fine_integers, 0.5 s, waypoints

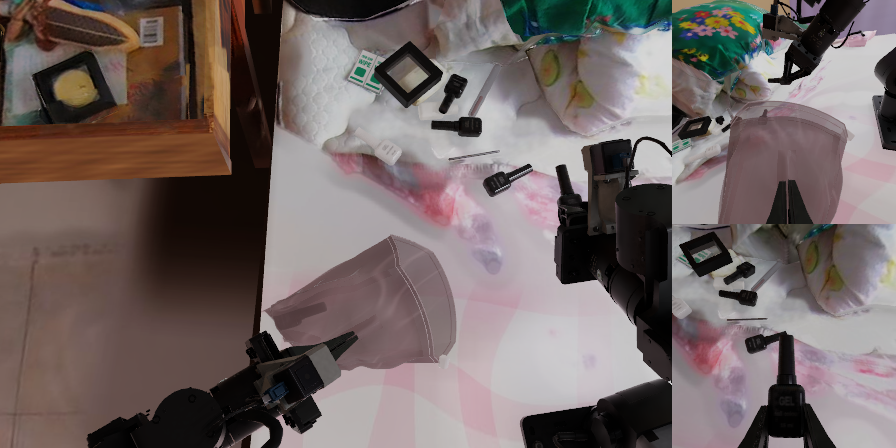R 246 -294 129, 69 -3 -72, 0 -100 4, 24. L 139 -14 154, 39 -91 -14, -92 -37 -15, 3. Camera 67 7 815, 29 -4 -96, -15 -99 0
24564,-29355,12950,28773,236,11626,2434,13933,-1385,15362,15749,-12175,15074,332

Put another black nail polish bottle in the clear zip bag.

22730,-25940,14733,29352,7538,11745,0,13857,-1381,15072,15866,-12199,14937,0
